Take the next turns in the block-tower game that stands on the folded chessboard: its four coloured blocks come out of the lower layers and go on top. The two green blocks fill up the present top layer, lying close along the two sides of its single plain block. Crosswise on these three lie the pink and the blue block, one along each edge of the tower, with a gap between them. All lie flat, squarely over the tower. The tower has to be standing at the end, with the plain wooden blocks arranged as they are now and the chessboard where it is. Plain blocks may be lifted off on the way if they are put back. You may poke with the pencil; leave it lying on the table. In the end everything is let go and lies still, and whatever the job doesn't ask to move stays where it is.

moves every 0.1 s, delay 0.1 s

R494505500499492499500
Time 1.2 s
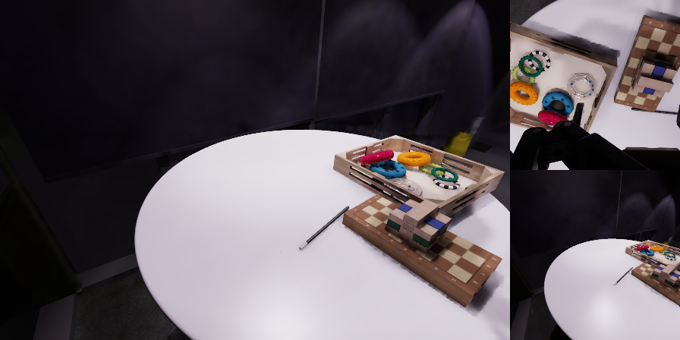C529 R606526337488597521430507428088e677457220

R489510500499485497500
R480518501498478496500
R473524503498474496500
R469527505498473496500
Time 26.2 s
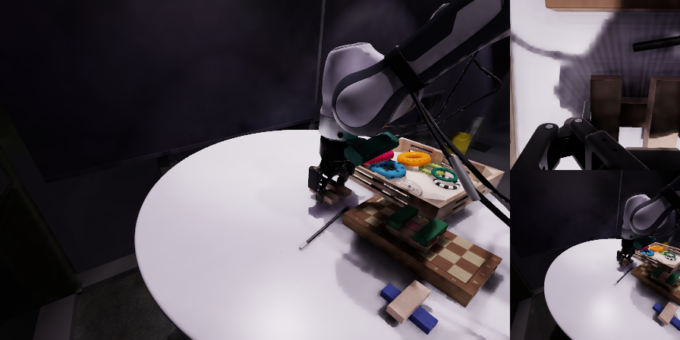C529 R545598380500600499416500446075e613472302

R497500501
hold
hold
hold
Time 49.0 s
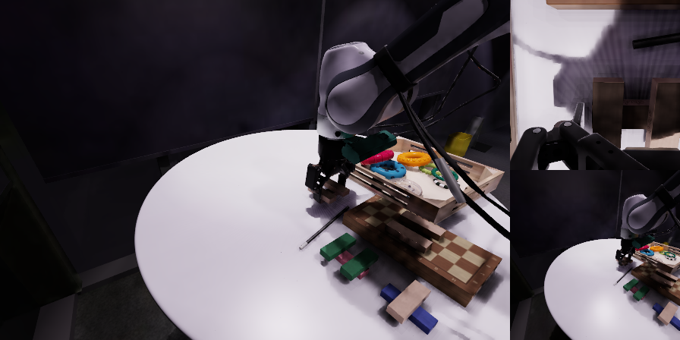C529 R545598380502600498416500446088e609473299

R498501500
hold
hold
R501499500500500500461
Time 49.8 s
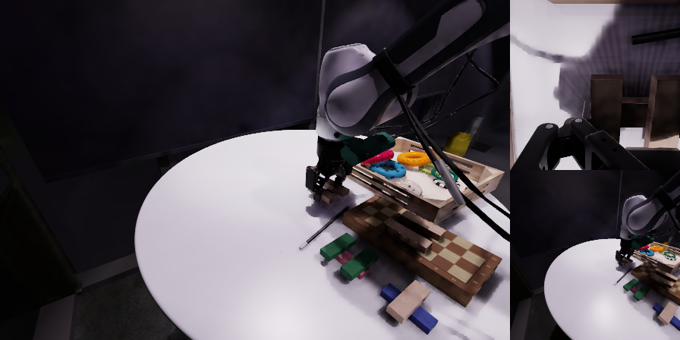C529 R544598381501600499416500446075e609474299

R501500499500500500474
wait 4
R501490499
R502480498
R506460493
R510443486
R521436472
R531437459
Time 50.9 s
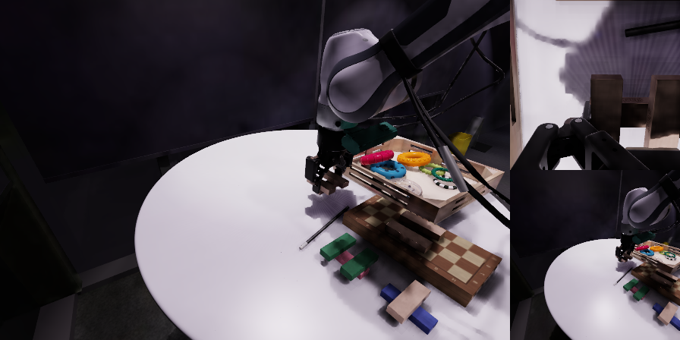C529 R543590381498600500416499446075e612470297

R538450450499499497490
R540463446499499497490
R540473448499499497490
R540481449499500497490
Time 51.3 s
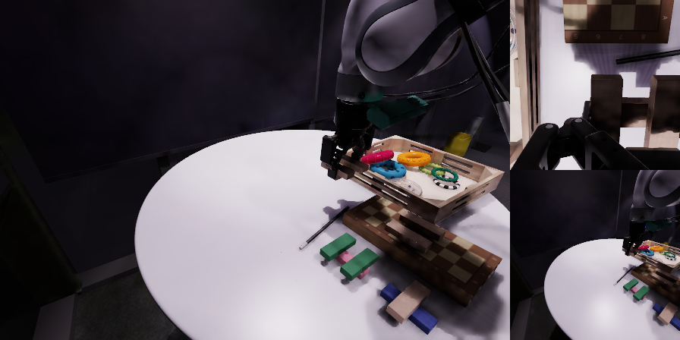C529 R550576371498600499416498446075e621459288

R539485450
R537488453
R536491453
R536494454
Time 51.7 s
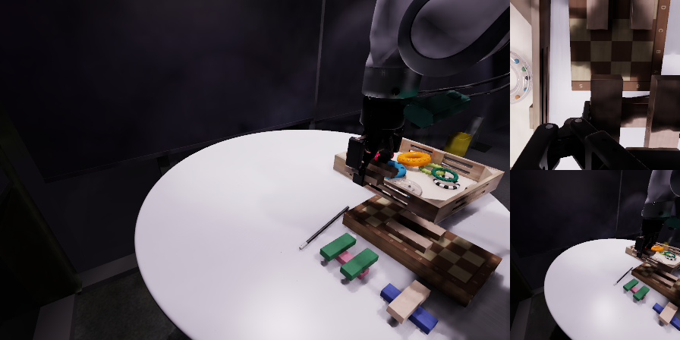C529 R559573359500600497416499446075e630452280

R534496455
R534501455
R532505456
R530507459
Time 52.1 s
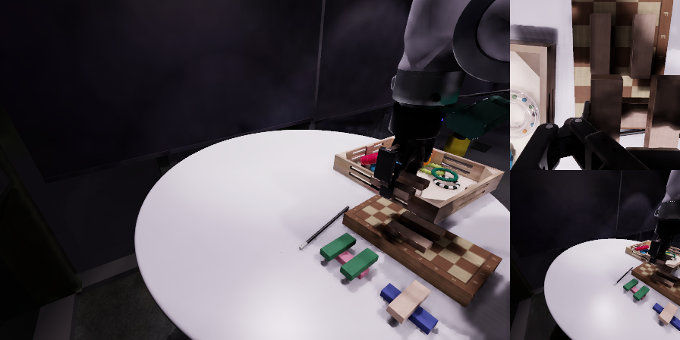C529 R568573347501600497416499446075e639448273

R523504470
R515509481
R508512491
R504516496
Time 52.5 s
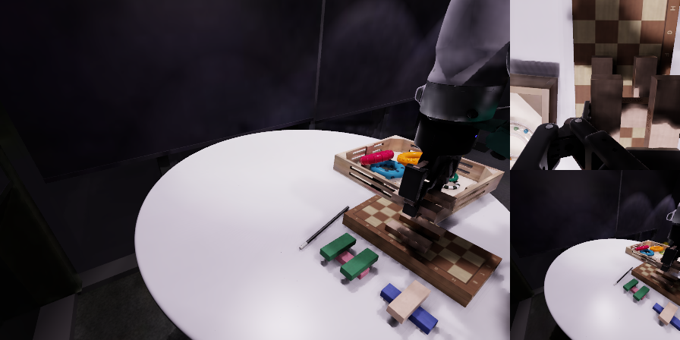C529 R574577339500600497416499446075e644446269

R502517498
R501513500
R500512501
R499510501
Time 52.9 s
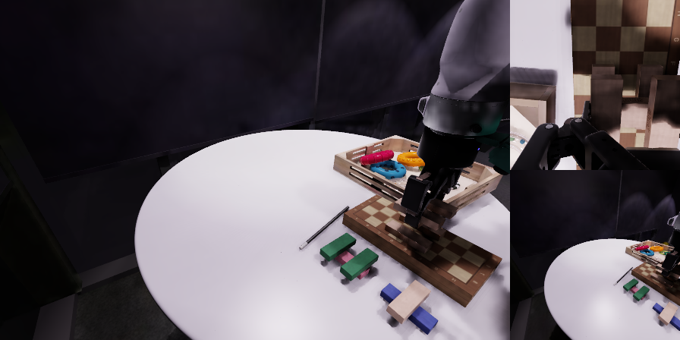C529 R575581338500600498416499446075e643447269

R499510501
R499511501
R499511501
R499511501
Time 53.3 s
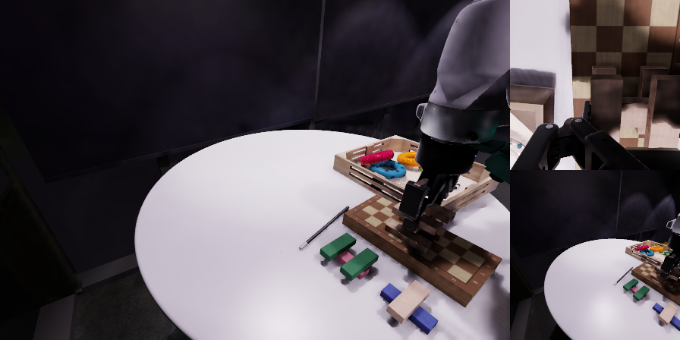C529 R575584338500600498416499446075e641447271

R499508501
R499505501
R499502501
hold
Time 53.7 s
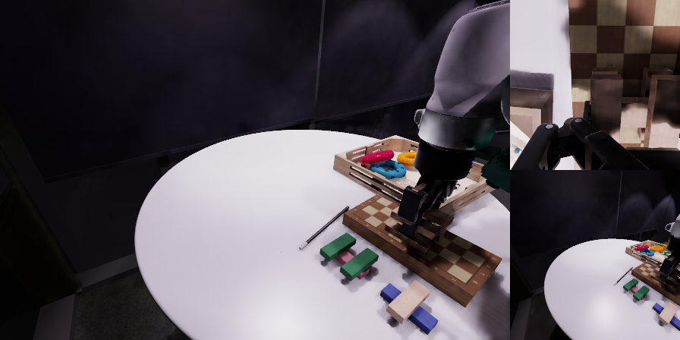C529 R575586338500600498416499446075e640447272

hold
hold
hold
hold
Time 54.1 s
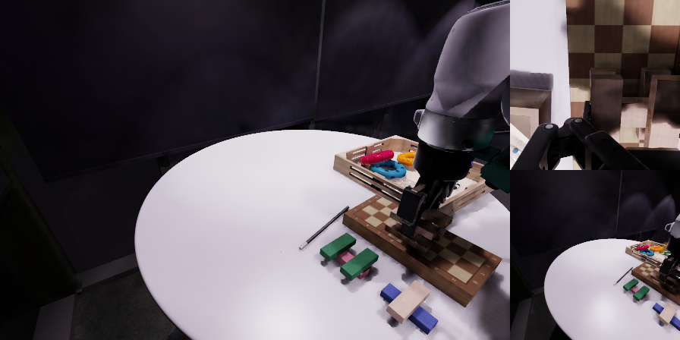C529 R574586338500600499416499446075e640447272

R502500502
R501500502
hold
hold
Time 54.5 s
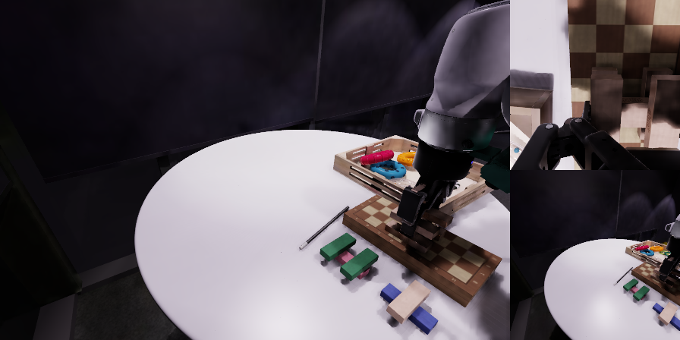C529 R575586338500600499416500446075e640447272

hold
hold
R500501500500499500490
R500502501
R500502501
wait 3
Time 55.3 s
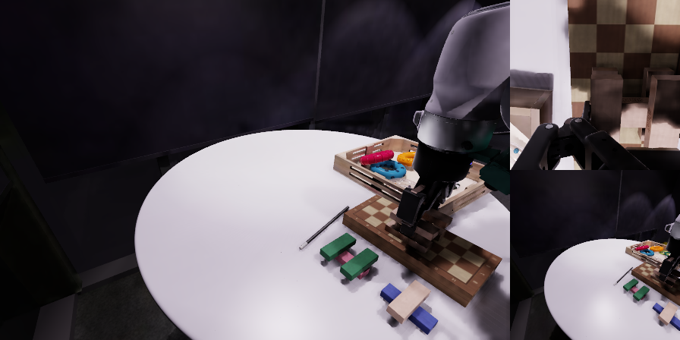C529 R575587338501600499416500446075e639448272

hold
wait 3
R500500501500499500514
R500500501500499500513
R500500500500499500513
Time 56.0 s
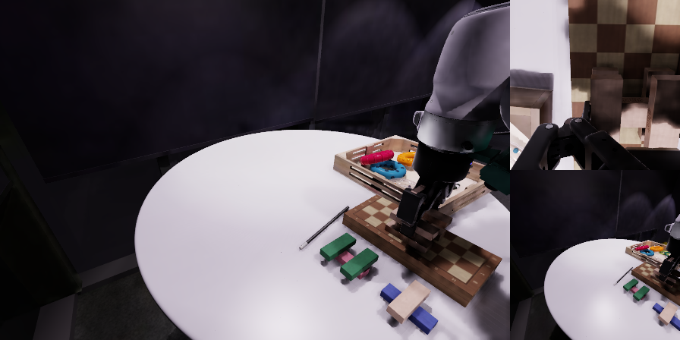C529 R575587338501600499416500445078e639448272

R500500500500499500506
hold
hold
hold
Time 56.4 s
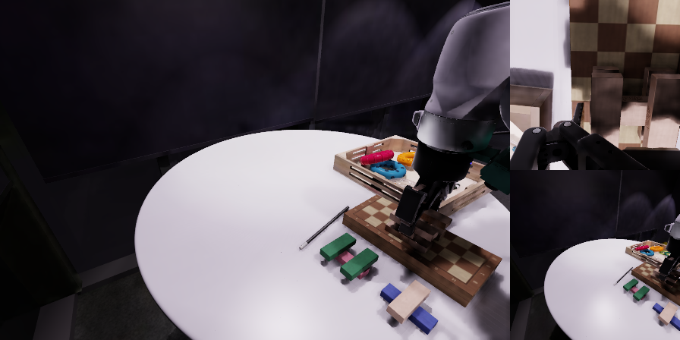C529 R575586338500600499417500444088e639448272

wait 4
R501492500
R501484500
R501469500
R502456498
R496457484
R490464470
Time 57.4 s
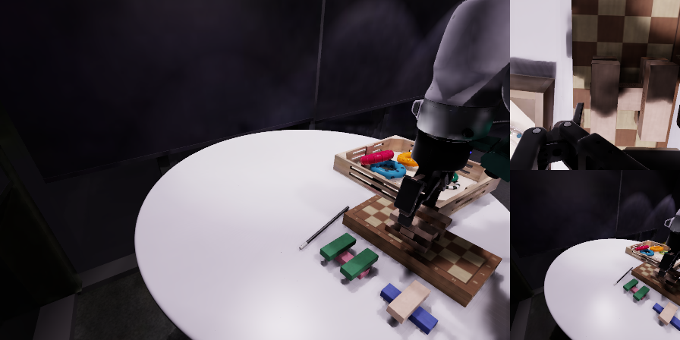C529 R573581340500600500417500444088e642447270

R484473457
R488484461499502498500
R488492459499503498500
R489498457499503498500
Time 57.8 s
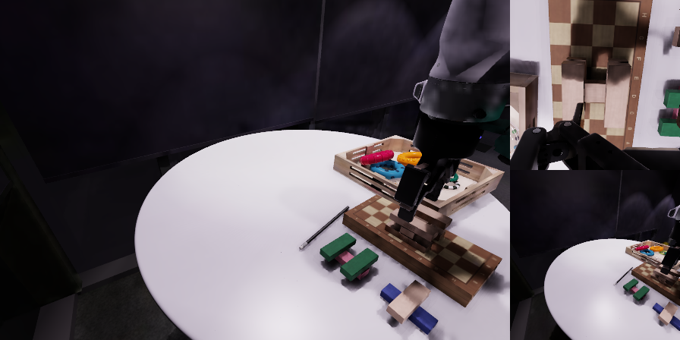C529 R567573332499600500418499443088e645446265

R487501452499503498500
R491500460499503499500
R490505461499503499500
R490510461499503500500
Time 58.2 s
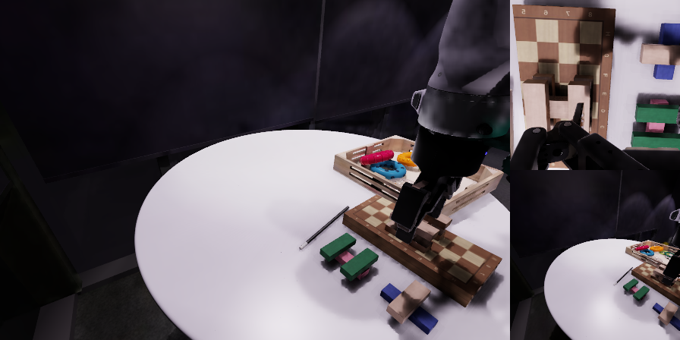C529 R562574322501600500418500443088e645446264

R487516458499504500500
R489514465499504500500
R490521472499504500500
R492524479499504501500
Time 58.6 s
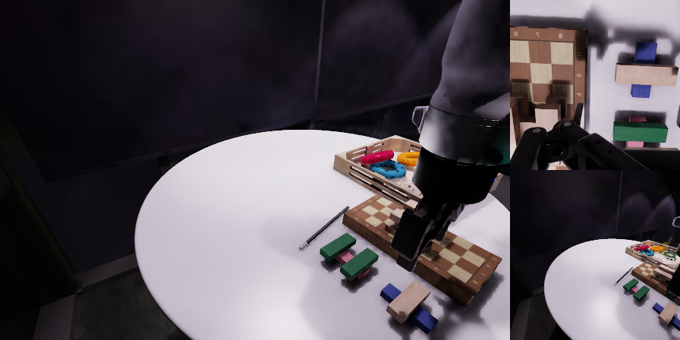C529 R558578312502600500418501443088e643446263

R494527483499503501500
R495526484499503501500
R496522484499503500500
R496517486499503500500
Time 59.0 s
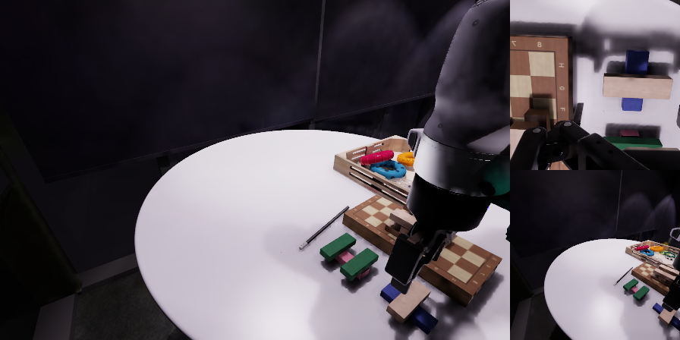C529 R556585309501600500418501443088e639447265

R497513487499503500500
R498508490500503501500
R499508492500503501500
R500508492500503501500
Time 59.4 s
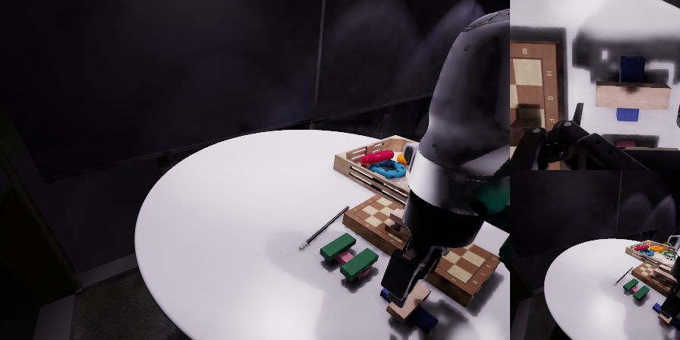C529 R555588307501600500418501443088e635447266

R501510493500503500500
R502511493500503500500
R502509493
R502506493
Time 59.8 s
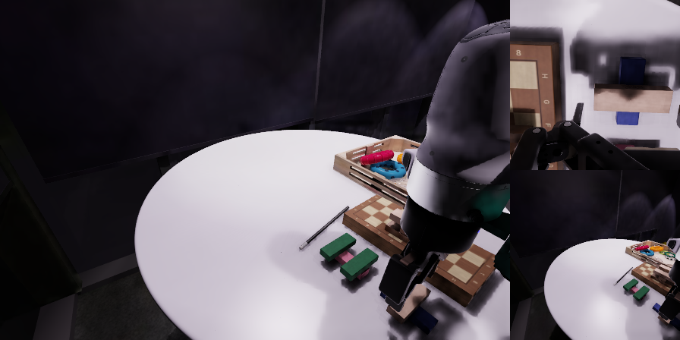C529 R555591307501600499417500444088e634448267

R502503493
R501501494
R501500494
R502500494
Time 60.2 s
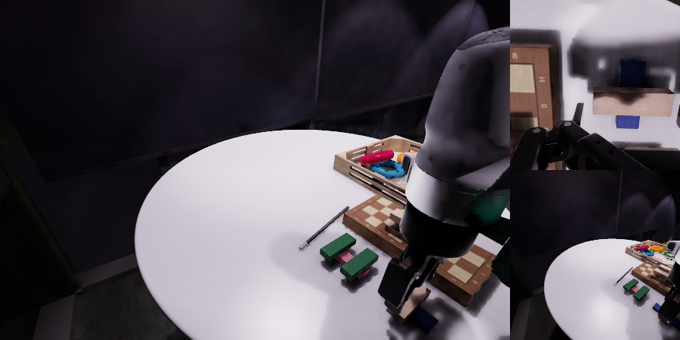C529 R555592307501600499417500445088e633448268

R502500496
R502499498
R502498500
R501498500
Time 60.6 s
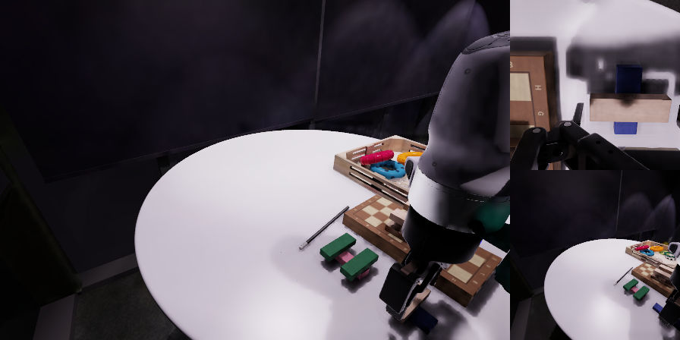C529 R555592305501600499416501446088e633448267

R501497501
R501498501
R501498500
hold
hold
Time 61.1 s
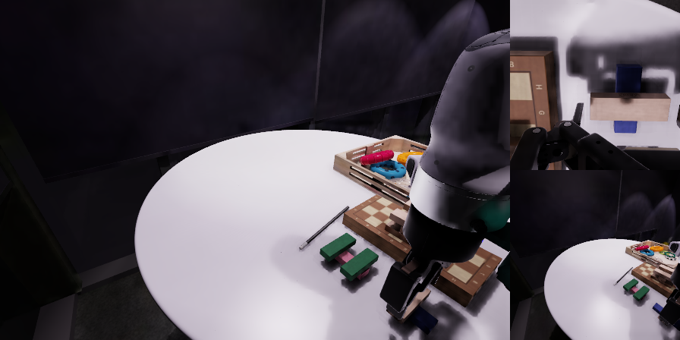C529 R555592305501600500416500446088e634448267

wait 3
R500505501
R500509501
R500510501
R499510501
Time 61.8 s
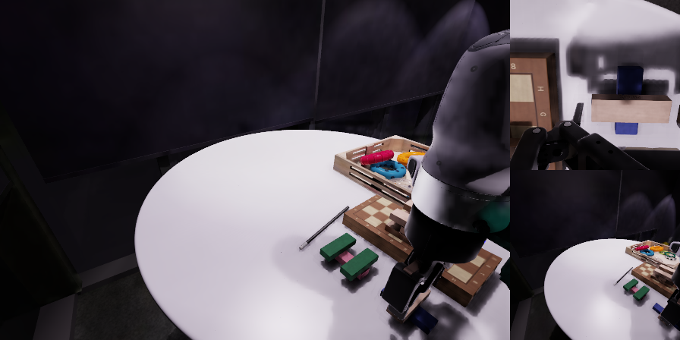C529 R556592305501600500416501446088e634448267

R498509502
R497507502
R497506502
R497506502
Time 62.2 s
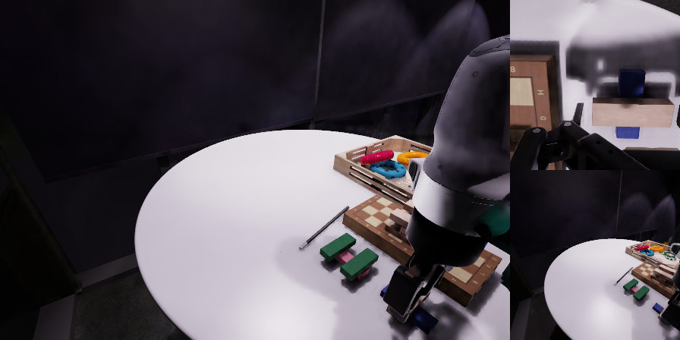C529 R556593305501600500416501445088e633448267

R497506502
R497504502
R498502502
R497500503
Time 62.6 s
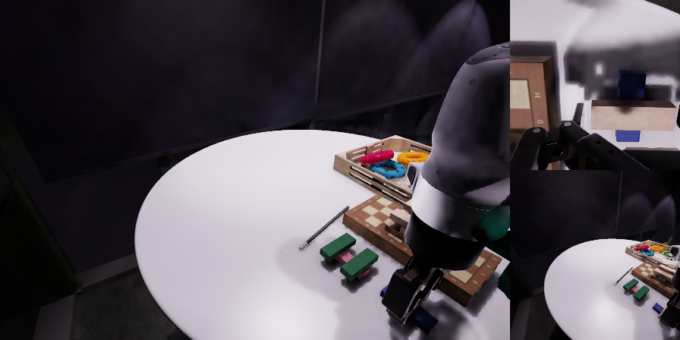C529 R556595305501600500416500445088e632449268

R497499503
R498499502
R500499502500500500460
R501499501499500500460
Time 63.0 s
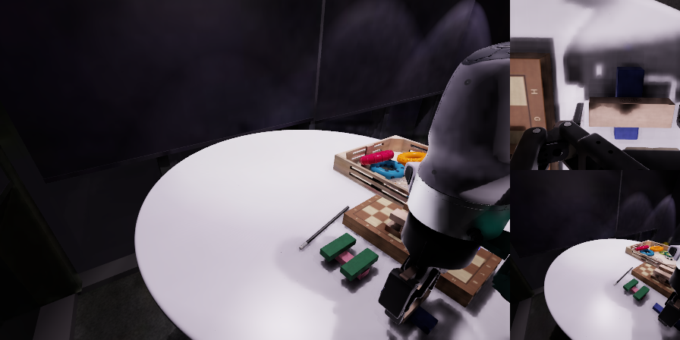C529 R555595305500600500416500446086e632449268

R501500500499500500464
R501500500499500500474
R501500499499500499474
R501500498499499499474
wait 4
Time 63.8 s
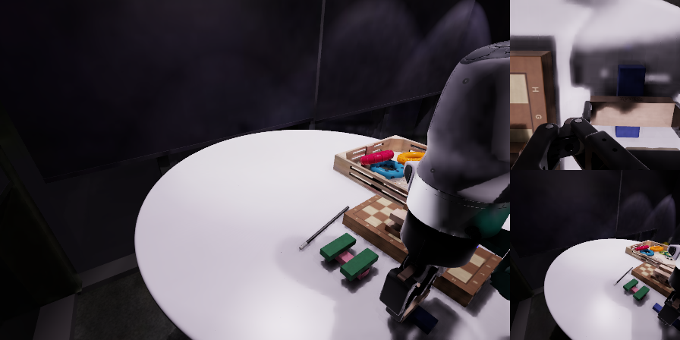C529 R555594306501600500416500446075e632449268

R502490498
R502480498
R503460503
R504441508
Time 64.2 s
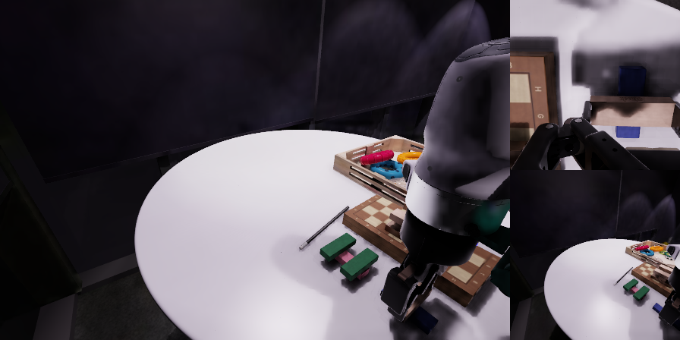C529 R555593306502600499416501445075e633448268

R511431517
R517429525
R524441531
R526455534
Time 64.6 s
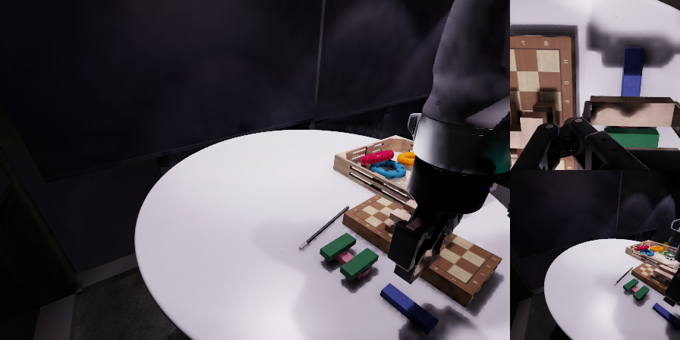C529 R557576311503600499417501445075e642446263

R525468532
R525479534
R525486536
R524490536
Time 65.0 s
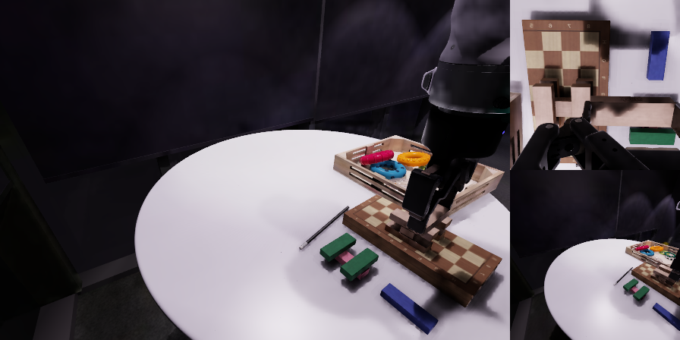C529 R564567322501600498416500445075e649445261

R525497538
R524502538
R523507537
R515507528
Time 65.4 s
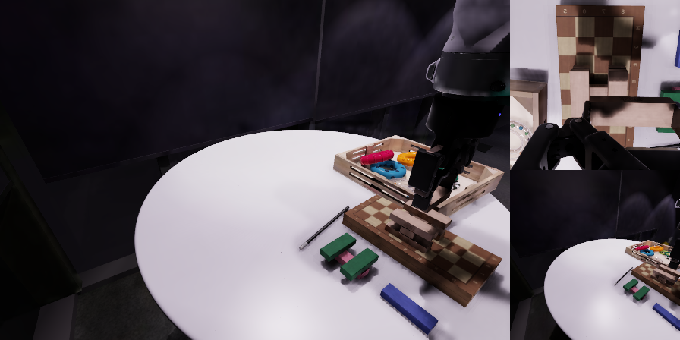C529 R572566332501600497416499446075e650445262

R507514519
R500518511503499500490
R498521508504499501490
R498521507504499501490
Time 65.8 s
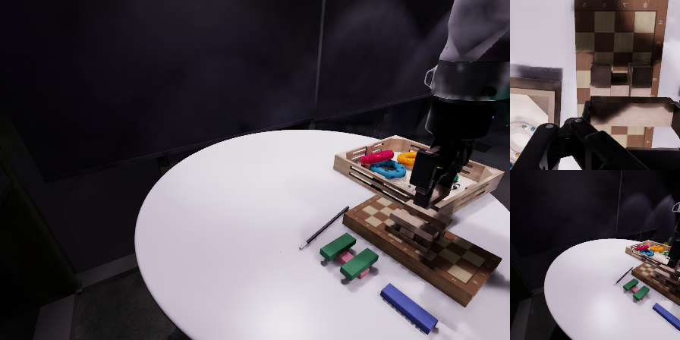C529 R575570336502600496416499446075e648445265

R499516506504499501490
R500514505504499501490
R500511504504499501490
R501511504504499501490
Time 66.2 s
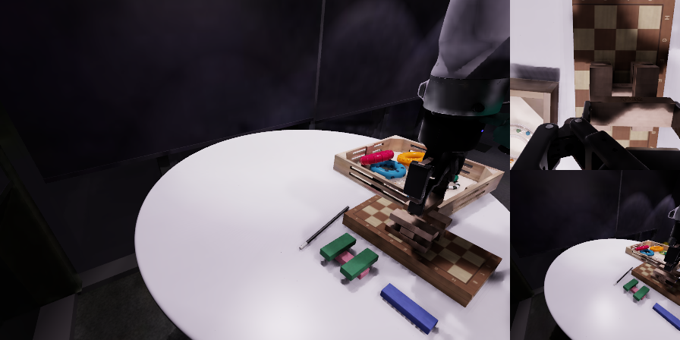C529 R574574337502600496416500446075e645446267

R501511503504499501490
R501512503504500502490
R501512503504500502490
R501509503503500502490
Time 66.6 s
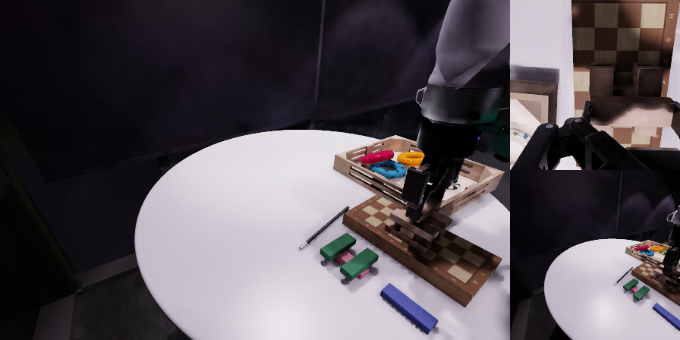C529 R574577337502600496416500446075e644446268

R501506503503500501490
R501503503503500502490
R500501504503500502490
R500501504504500502490
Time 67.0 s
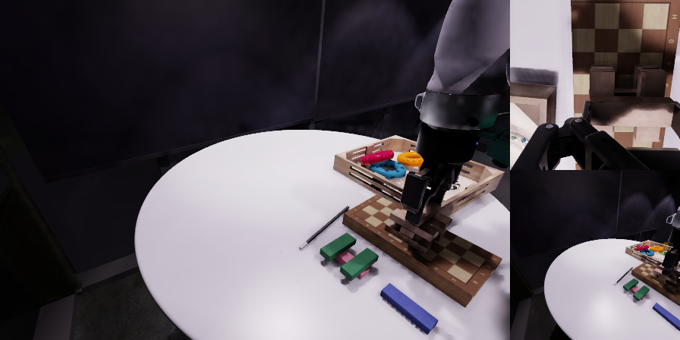C529 R575579337502600496416500445075e643446269

R500501504503500502490
R501501502503500501490
R502501501
R502500500
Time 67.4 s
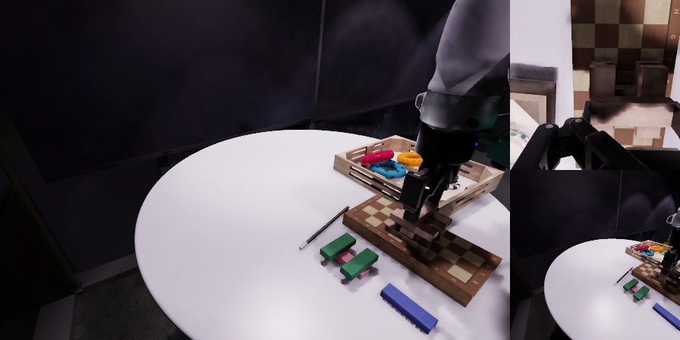C529 R574579338501600498416500445075e643446269

R502499500
R502498499
R501498499
R501498499
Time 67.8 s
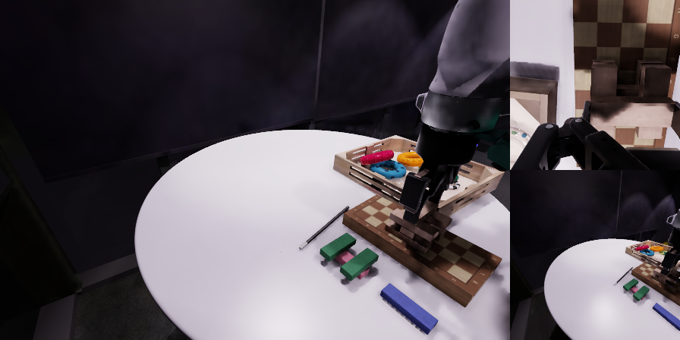C529 R574579338501600499417500445075e643446269

R500498499
hold
hold
hold
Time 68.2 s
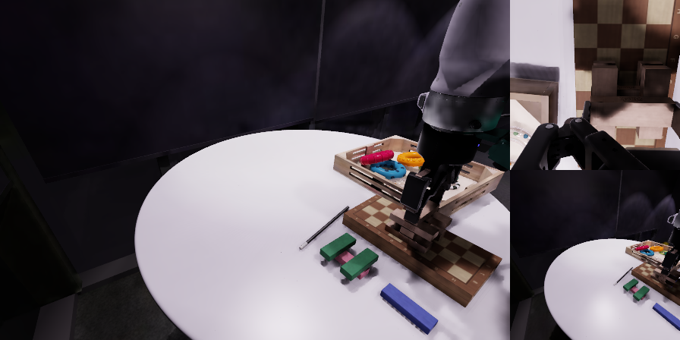C529 R575579338501600499416500446075e644446268

hold
hold
hold
R500500499500499500514
R500500499500499500513
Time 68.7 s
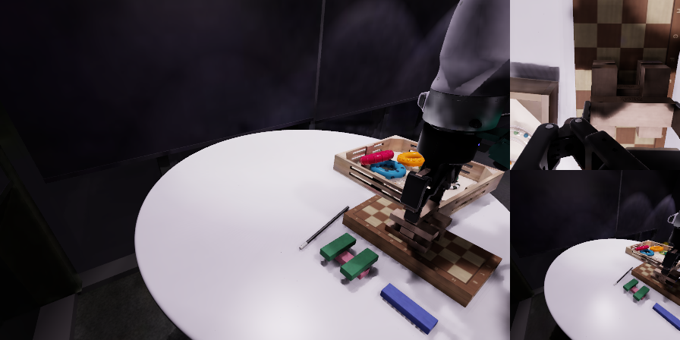C529 R575579338501600500416500446075e644446268

R500500499500500500513
R500500499500500500506
hold
hold
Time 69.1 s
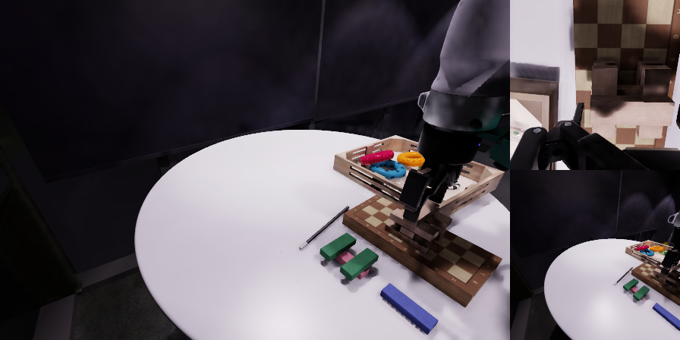C529 R575579338501600500416500446087e644446268

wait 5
R499490500
R499480500
R485477498
R472478496
R459481495
R464488496
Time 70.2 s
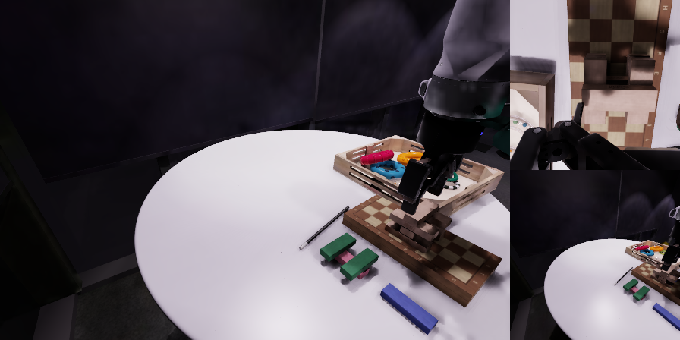C529 R571573337499600501416500445087e645446266

R461497497497500498500
R457505498497501498500
R451510498497501498500
R458511499496501498500
